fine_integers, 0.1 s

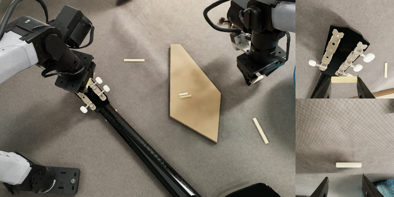R 302 -182 36, -20 -11 -97, 51 -86 -1, 51. L 260 281 97, 4 2 -100, 96 -28 3, 38. Camera 8 -6 706, 32 17 -93, 7 -98 -16
30166,-18180,3637,29595,8169,-3394,5084,25976,28142,9659,25080,18752,639,3754

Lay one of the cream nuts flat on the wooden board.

30150,-18181,3637,29593,8164,-3407,5144,26384,24395,10572,26252,16834,1022,3092
